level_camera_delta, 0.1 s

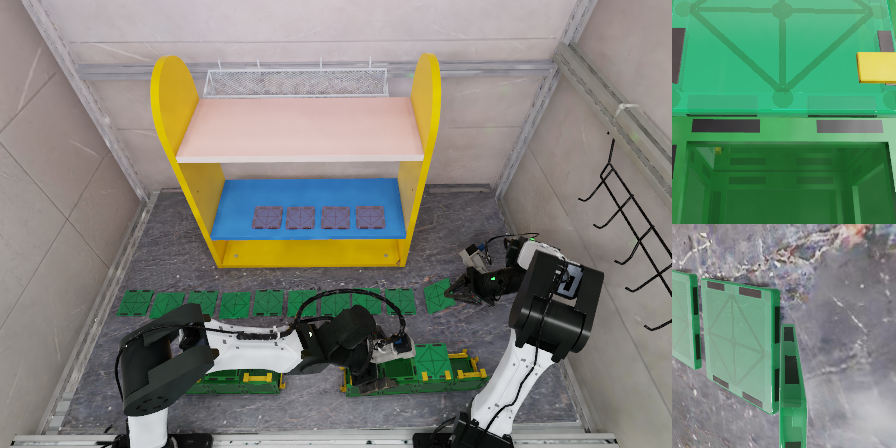R 275 821 458, -72 68 15, 69 73 1, 6. L 111 809 280, 75 66 3, 5 0 -100, 81. Camera 888, -1 77 64, 100 1 0

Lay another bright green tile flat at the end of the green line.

R491519502501502506494 L500500500500500500488
